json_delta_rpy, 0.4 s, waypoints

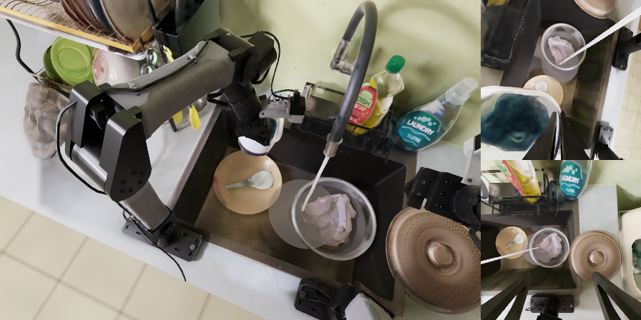R 233 -278 453, 46 0 -89, -1 -100 -1, 92. L 273 60 374, -7 -48 -87, -94 -26 22, 7. Camera -38 4 907, 41 16 -90, 37 -93 1

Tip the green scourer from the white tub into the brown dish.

{"right": {"position": {"x": 0.2, "y": 0.0, "z": 0.1}, "rotation": {"roll": 0.0, "pitch": -0.1, "yaw": 0.0}}, "left": {"position": {"x": 15.7, "y": 41.1, "z": -106.4}, "rotation": {"roll": 28.7, "pitch": -7.0, "yaw": -13.4}, "grip": 0.00}}
